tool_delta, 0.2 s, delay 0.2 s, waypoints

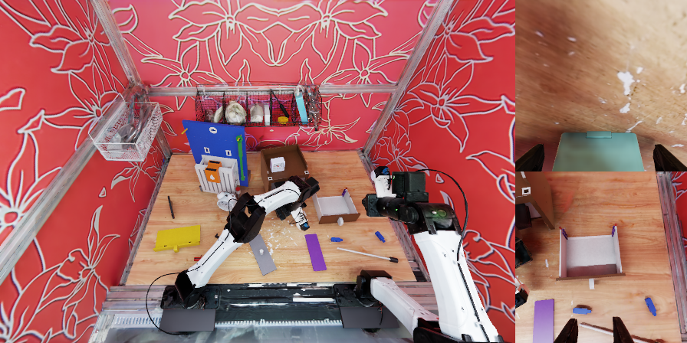R 369 594 383, -1 76 64, 100 0 1, 29. L 126 843 496, -13 97 22, -85 0 -52, 86. Camera 862, -1 75 66, 100 1 0

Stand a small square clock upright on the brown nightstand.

R500499499501499500501 L501500499501500500483
